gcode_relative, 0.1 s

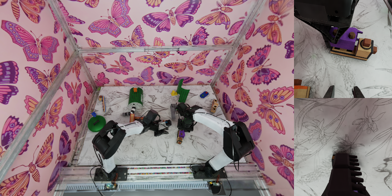R 253 -177 65, 1 2 -100, -28 -96 -2, 32. L 242 -64 77, -4 -82 -57, -100 5 0, 26. Camera -105 73 888, 62 0 -78, -2 -100 -1

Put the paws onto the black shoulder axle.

T1 G91 G1 X0.3 Y0.5 Z0.3 A0.0 B-0.2 C0.0 S0.0
T2 G91 G1 X0.0 Y0.0 Z0.0 A0.0 B0.0 C0.0 S26.2
